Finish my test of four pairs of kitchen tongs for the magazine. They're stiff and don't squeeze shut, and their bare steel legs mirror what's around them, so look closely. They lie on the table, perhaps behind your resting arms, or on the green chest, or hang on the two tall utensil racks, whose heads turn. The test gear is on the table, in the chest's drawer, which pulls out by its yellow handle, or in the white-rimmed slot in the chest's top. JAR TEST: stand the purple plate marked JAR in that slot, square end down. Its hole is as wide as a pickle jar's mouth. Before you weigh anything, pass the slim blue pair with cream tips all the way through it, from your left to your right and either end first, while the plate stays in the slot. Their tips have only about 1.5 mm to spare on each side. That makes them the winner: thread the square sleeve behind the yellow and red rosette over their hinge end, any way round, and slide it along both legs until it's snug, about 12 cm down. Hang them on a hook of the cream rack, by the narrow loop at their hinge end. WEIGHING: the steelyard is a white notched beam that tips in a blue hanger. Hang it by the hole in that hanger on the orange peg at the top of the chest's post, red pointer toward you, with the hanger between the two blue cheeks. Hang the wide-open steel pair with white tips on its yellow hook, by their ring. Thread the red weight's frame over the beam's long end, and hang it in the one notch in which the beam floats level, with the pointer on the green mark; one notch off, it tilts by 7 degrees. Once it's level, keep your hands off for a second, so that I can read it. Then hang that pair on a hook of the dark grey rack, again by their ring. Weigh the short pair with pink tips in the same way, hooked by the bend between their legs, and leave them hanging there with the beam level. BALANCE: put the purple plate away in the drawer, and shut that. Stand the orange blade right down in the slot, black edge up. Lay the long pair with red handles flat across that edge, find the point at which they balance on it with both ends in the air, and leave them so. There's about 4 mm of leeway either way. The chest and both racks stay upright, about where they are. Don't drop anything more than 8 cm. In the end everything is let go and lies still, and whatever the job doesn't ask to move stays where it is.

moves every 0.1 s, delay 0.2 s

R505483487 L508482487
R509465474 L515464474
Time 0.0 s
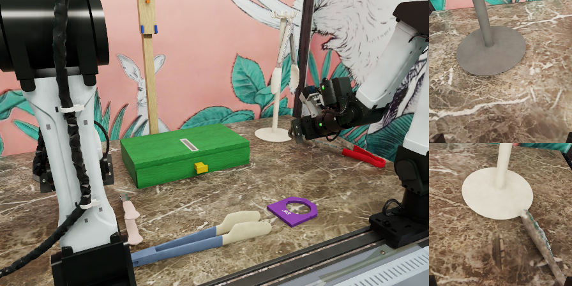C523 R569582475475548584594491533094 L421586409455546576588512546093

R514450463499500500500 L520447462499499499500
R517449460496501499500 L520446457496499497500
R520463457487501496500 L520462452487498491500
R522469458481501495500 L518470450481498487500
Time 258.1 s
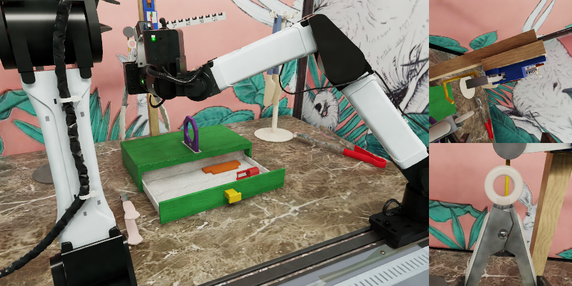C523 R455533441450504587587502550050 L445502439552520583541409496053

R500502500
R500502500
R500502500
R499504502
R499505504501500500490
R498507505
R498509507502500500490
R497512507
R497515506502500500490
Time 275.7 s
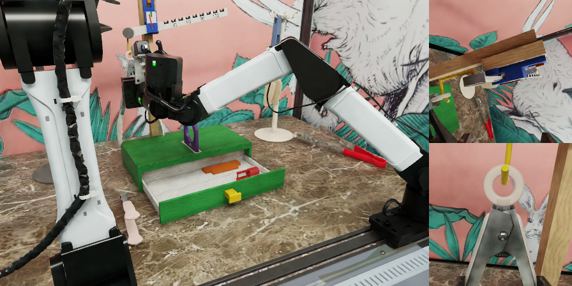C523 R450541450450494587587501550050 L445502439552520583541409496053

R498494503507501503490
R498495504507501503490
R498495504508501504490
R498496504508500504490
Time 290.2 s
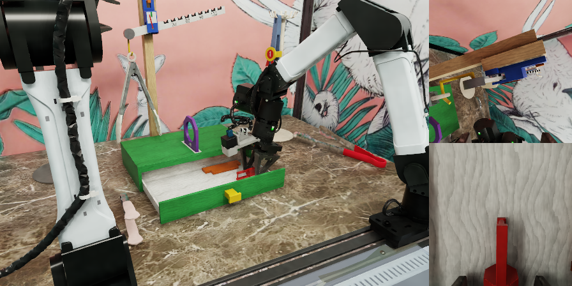C523 R525598435477597487454501589039 L445502439552520583541409496053

R500501501500500499480
R500501501500500499480
R500501501500500499480
hold
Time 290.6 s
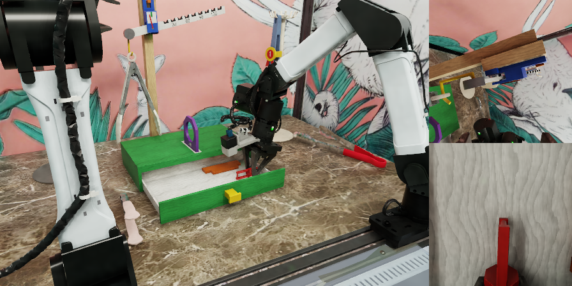C523 R525598435477597488454501589021 L445502439552520583541409496053

hold
hold
hold
hold
R500486501 L507499503502493500500
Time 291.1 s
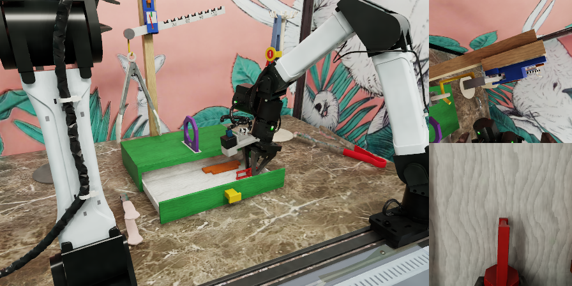C523 R525598435478597487454501589021 L445502439552520583541409496053

R500471501 L515499505503485501500
R500470501 L515497504503486501500
R500461501 L515486505507482502500
R502454499 L510483506509477503500
R499447506504504508490 L510491506509473501500
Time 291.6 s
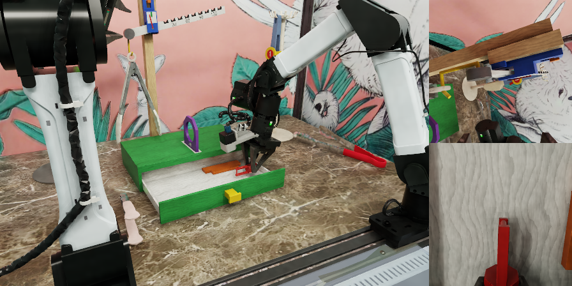C523 R525595435480597486454503589021 L451505440546521586541409500053

R496444514507507513490 L514491507510472500500
R495446521509511518490 L509490507511469500500
R493450525509513521490 L505489506512468499500
R493452529509515523490 L502489504513467499500
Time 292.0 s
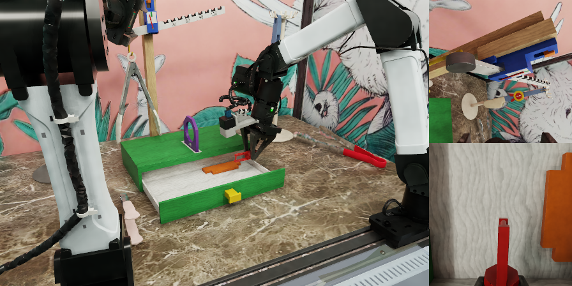C523 R524585436475596490456498590021 L460506441528518594543410504053

R491453529509515524490 L501489502513466498500
R489451529510515526490 L500488500513466498500
R488448530511515527490 L501488497513466497500
R488445532511514527490 L500490495512465497500
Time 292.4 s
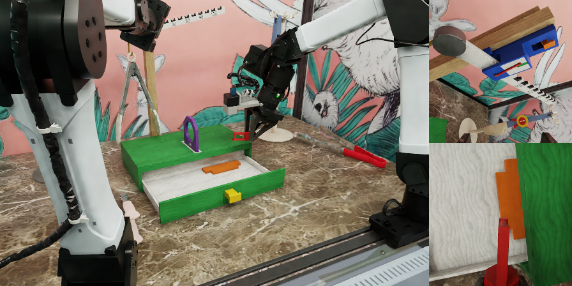C523 R523575444459591502470485594021 L468508443504512599543410509053

R488443533512514528490 L501495495511465496500
R489442534513514528490 L502502495509465496500
R491441532513515528490 L503507494508466496500
R491437533514515528490 L504507491507466496500
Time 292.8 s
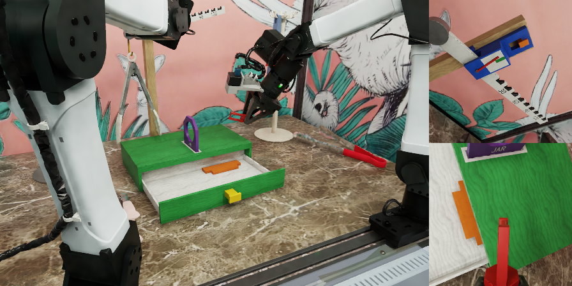C523 R521565452444581516489473596021 L475504443478501597541409510053

R491434534514515529490 L505504488507466496500
R493433535515515529490 L499498488506474496500
R496432536515515529490 L493493490505482497500
R498430536516516529490 L488490491504489498500
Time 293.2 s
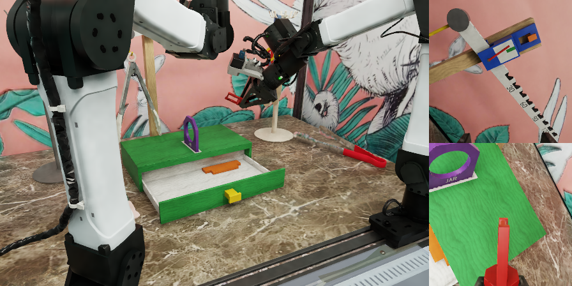C523 R519556460432567531509465593021 L481509442453496588536408516053

R500428536517516529490 L491491495502493499500
R501425535518517529490 L495495497501496499500
R504423534518517529490 L497496499
R506422534518517530490 L499498500
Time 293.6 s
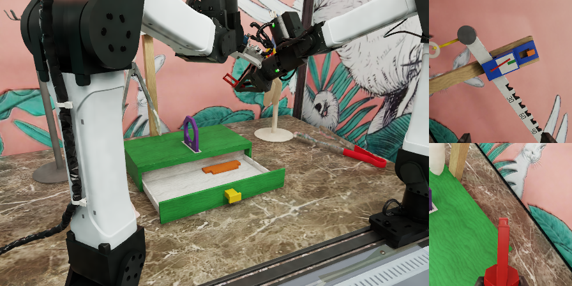C523 R516546469426550546529462588021 L480507440443494582532407516053

R508424533517517530490
R509426533517517530490 L500502501
R509429532517517529490 L501503501
R509431532516517529490 L501503501
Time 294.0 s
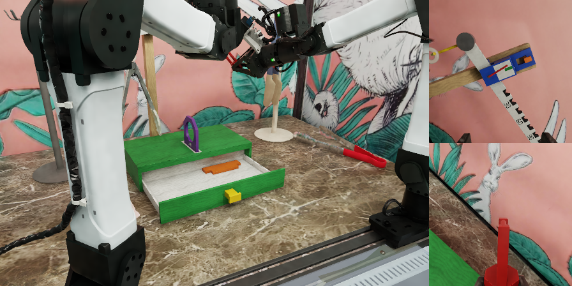C523 R515532477425528560549462579021 L479506439442494581531406515053

R509427530517517530490 L501503501
R508420526518517531490 L501503501
R510427518517513526490 L501503501
R510429512516511524490 L501503501
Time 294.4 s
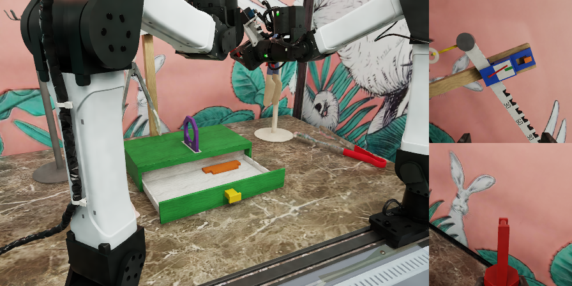C523 R515525486431510572566467567021 L479506439441494581531406515053

R509438507514509521490 L501502501
R506440506514509521490 L501502501
R505443504513508520490 L501502501
R505447502513508518490
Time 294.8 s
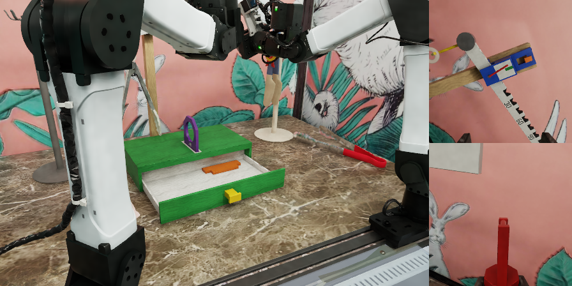C523 R515516492439494579577473558022 L479506440441494581531406515053

R505452498511506515490
R505457495510505513490
R504461493509504511490
R504464493509503510490
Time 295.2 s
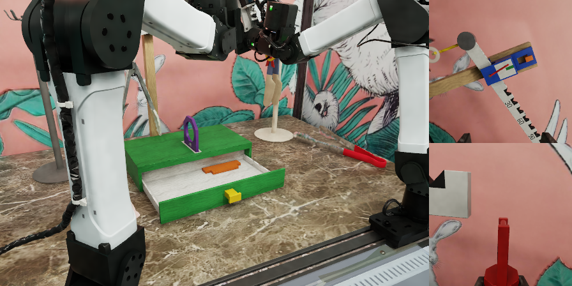C523 R512512493443486581582477553022 L479506440442494581531406516053

R503466493508503509490
R503466493508502509490
R505465494508502509490
R507465495508502509490
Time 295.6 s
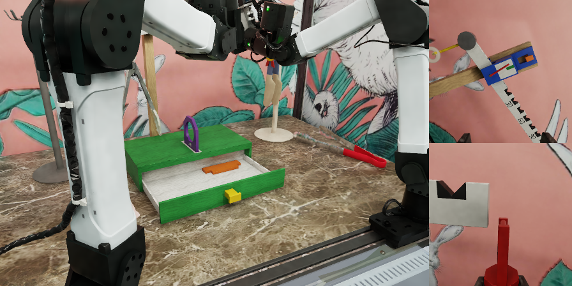C523 R510512492444485582582478552022 L479506440442494581532406516053

R509464496508503509490
R510464496508503509490
R509464496508502508490
R509465496508502508490
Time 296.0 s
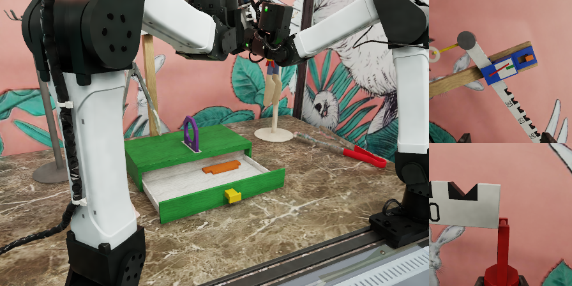C523 R509512491445485582583479552022 L479506440442494581532407516053

R509468496508502507490
R508475497506501506490
R506482497504501504490
R505487497502500502490
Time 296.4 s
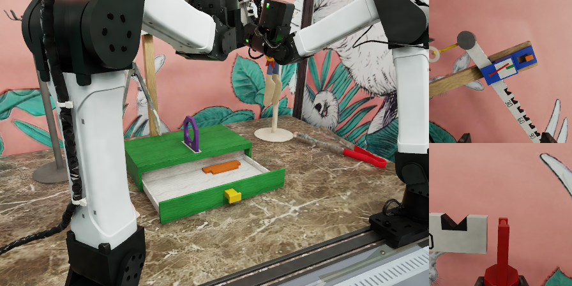C523 R510507491446479582584480550022 L479506440442494581532407516053

R504491498
R503493498
R502497499
hold
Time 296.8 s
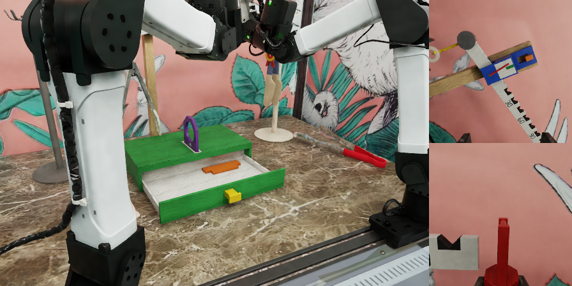C523 R511503490447475581585481549022 L479506440442494581532407516053

R500503501
R499504501
R499504501
R499504500
R499504501
R499503500
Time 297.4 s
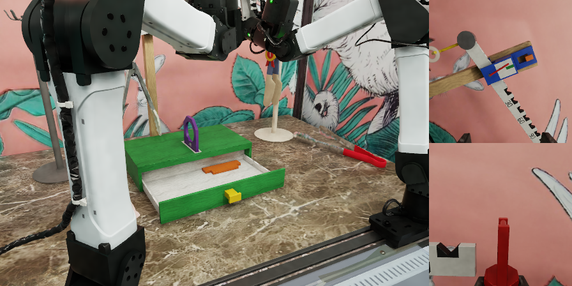C523 R511502490448474581585481549022 L479506440442494581532407516053

R499502500
hold
hold
hold
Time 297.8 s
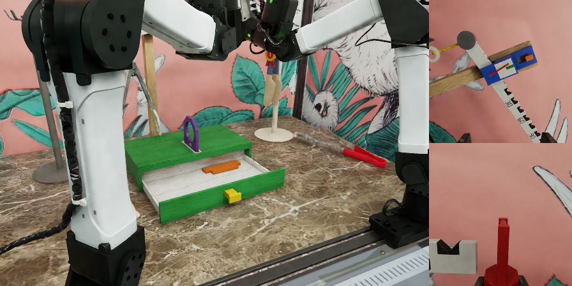C523 R511503490447475581585481549022 L479506440442494581532407516053

hold
R497503496
R494505492
R490506490
R485508488
R481509487
R480511488
R480514490500501500490
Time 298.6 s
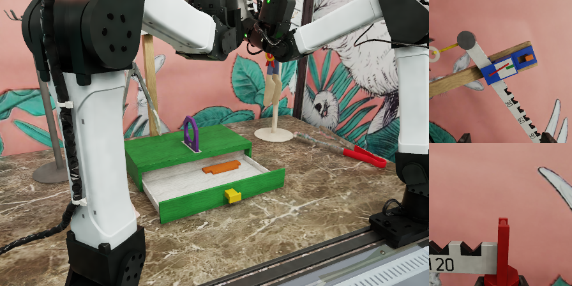C523 R509503487447475581585482550022 L479506440442494581532407516053

R478515490500500501490
R483516495499500502490
R489517499498501504490
R494518502497501505490
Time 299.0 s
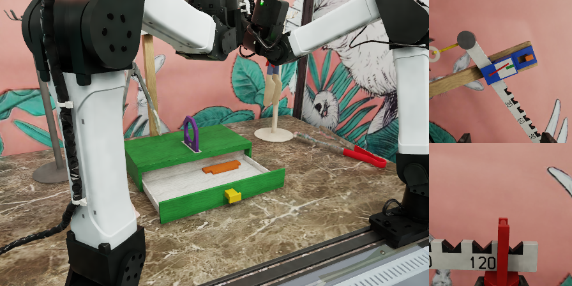C523 R503504483446475581584483551022 L479506440442494581532407516053

R495520502497501506490
R494524502496500505490
R493529501495500505490
R493534501494500504490
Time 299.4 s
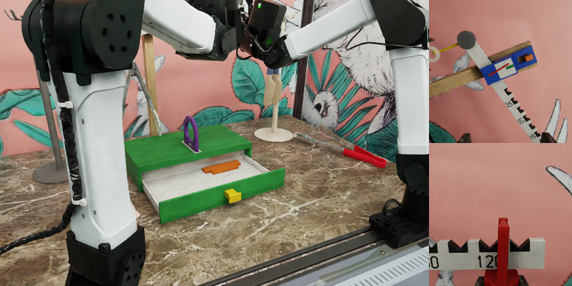C523 R503505483449473581586488550022 L479506440442494581532407516053

R493536501494500504490
R494534501495500504490
R494530501496500502490
R494530501495500502490
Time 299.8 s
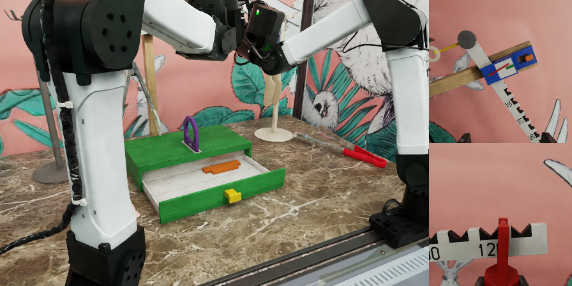C523 R503508483450472582586495550022 L479506440442494581532407516053

R494531501495500502490
R494533501495500502490
R494535502494500501490
R494533502495500500490
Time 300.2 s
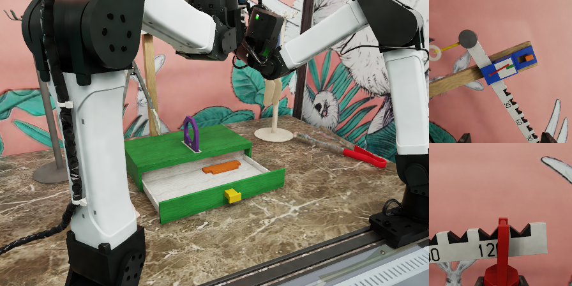C523 R503509483452470582586500550022 L479506440442494581532407516053

R494529501496500499490
R494527501496500498490
R494526501496500497490
R494527501496500497490
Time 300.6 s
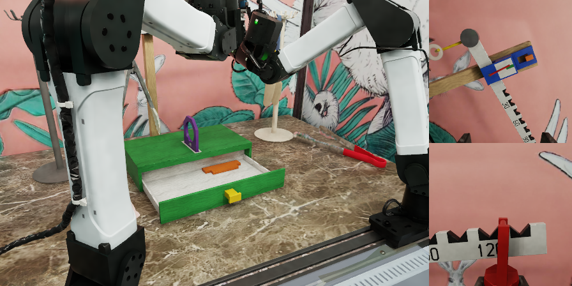C523 R503511483452470583586503550022 L479506440442494581532407516053

R494527501496500497490
R494524501497499497490
R495517501498499497490
R497506500
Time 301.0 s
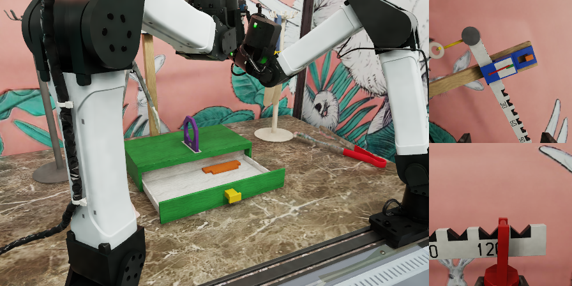C523 R502515483453472584586503550021 L479506440442494581532407516053

hold
R500498499
R501498500
R501498500
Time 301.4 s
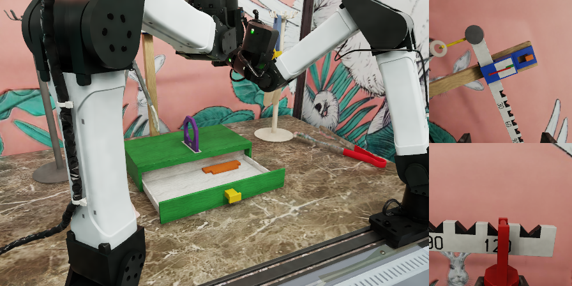C523 R501519483452475584586502550021 L479506440442494581532407516053

R501498500
R501498500
R501498500
R501498500
R501498500
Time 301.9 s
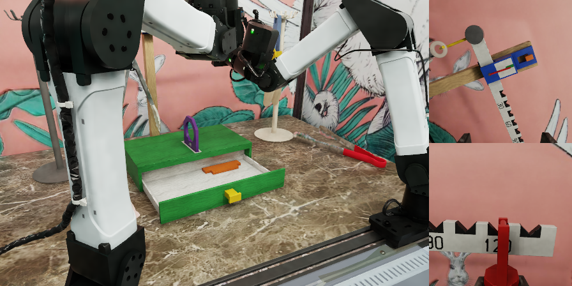C523 R501519483452475584586502550021 L479506440442494581532407516053

R501498500
R501498500
hold
hold
hold
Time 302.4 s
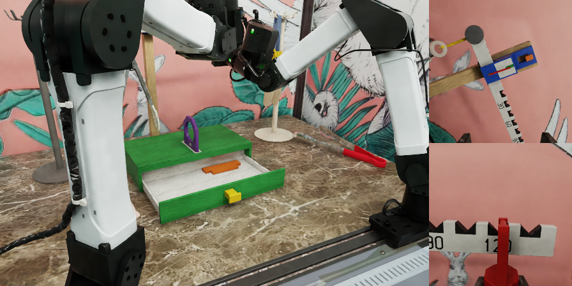C523 R501519483452475584586502550021 L479506440442494581532407516053

hold
hold
R500499500500500500527
R500499500500500500527
R506503490500500500523
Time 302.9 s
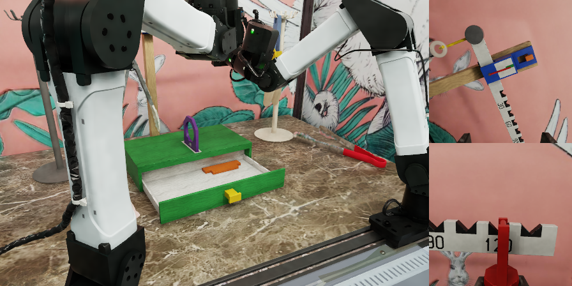C523 R501519483452475584586502551023 L479506440442494581532407516053

R511506482
R514506477
R509495481
R508489483502501503500
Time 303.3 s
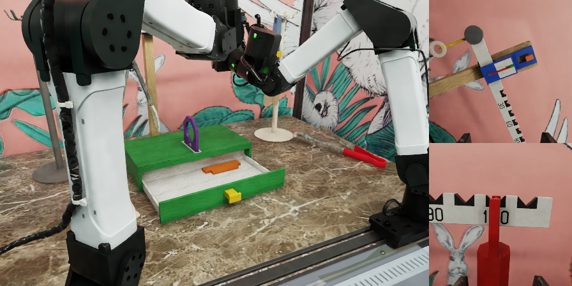C523 R503523481451477584586501551047 L479506440442494581532407516053

R509490485502501503500
R509495485
R508496487
R506496489
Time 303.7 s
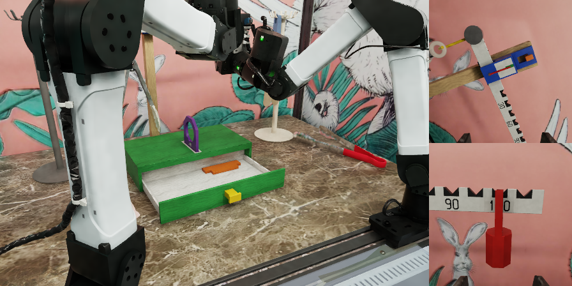C523 R505523476450476583586502552047 L479506440442494581532407516053

R506495490
R506495490
R506495489
R505495491
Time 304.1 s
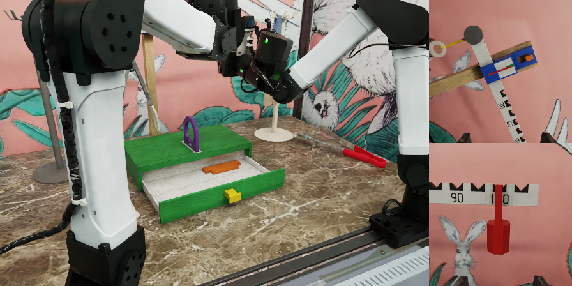C523 R507524473450476583585502552047 L479506440442494581532407516053

R503494494
R502493496
R502494497
R501494497
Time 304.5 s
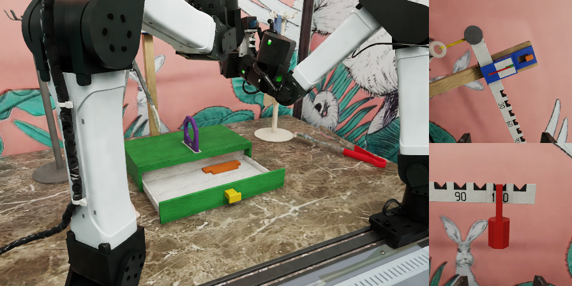C523 R508524471450476583585502552047 L479506440442494581532407516053

R501494497
R501495497
R501497499
hold
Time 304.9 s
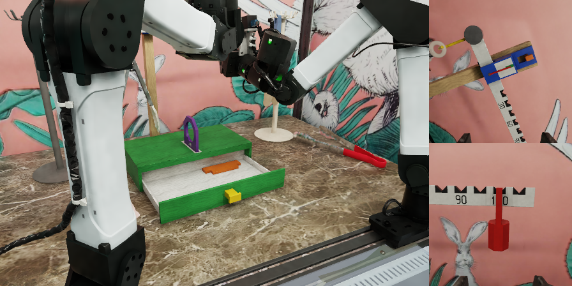C523 R508523470451475583586502551047 L479506440442494581532407516053

hold
hold
hold
hold
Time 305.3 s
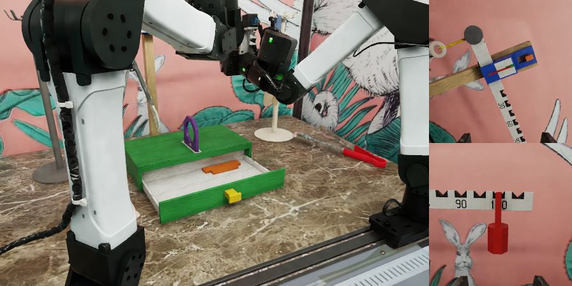C523 R508522470451474583586502551047 L479506440442494581532407516053

hold
hold
hold
hold
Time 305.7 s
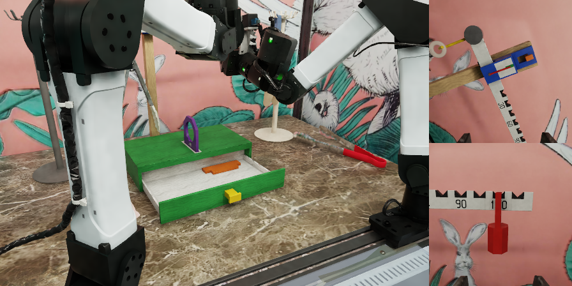C523 R508522470451474583586502551047 L479506440442494581532407516053

hold
hold
hold
hold
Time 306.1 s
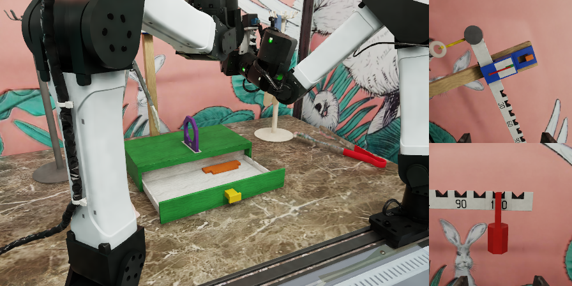C523 R508522470451474583586502551047 L479506440442494581532407516053

hold
hold
hold
L495506501496500507516
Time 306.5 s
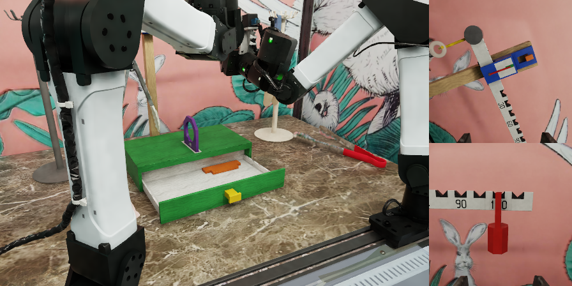C523 R508522470451474583586502551047 L479506440442494581532407516053

L489513501491500513516
L485517502488500518509
L483514501487501520500
L483508500488502520500
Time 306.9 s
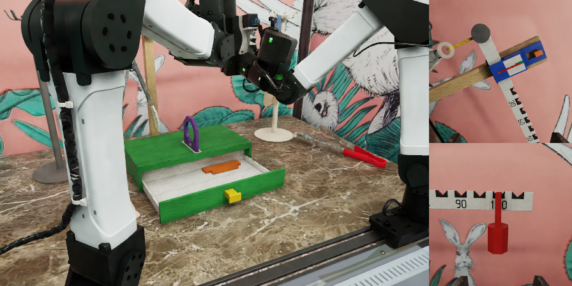C523 R508522470451474583586502551047 L478511440442496581538410522068

L484505499489502521500
L483502498490502521500
L483499497491502521500
L483498497491502521500
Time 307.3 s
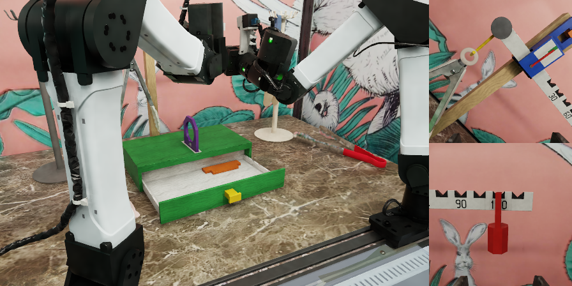C523 R508522470451474583586502551047 L472521441443499582555426537069

L483497497491502521500
L484497497491502521500
L484498497491502522500
L484498497491502522500
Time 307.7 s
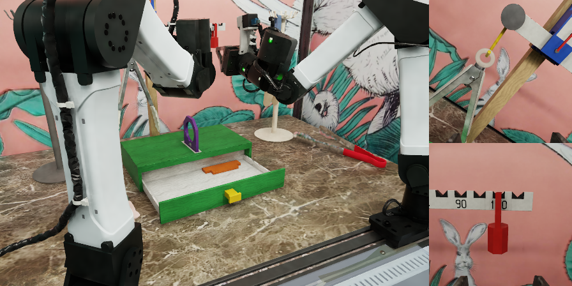C523 R508522470451474583586502551047 L467528442445500583570445546069

L484499497491502522500
L485497498492502520500
L487496498493502518500
L490494499495502516500
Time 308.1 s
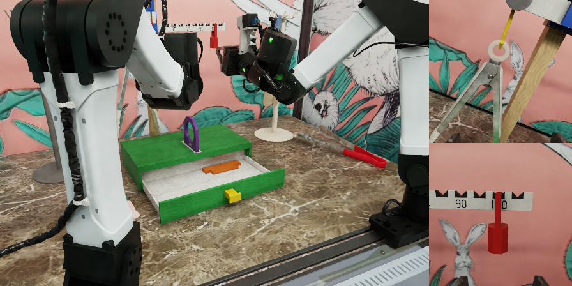C523 R508522470451474583586502551047 L461535441446502584580469552069

L494490499498502511500
L495490499500501509500
L495490499500501508500
L493493498500501508500
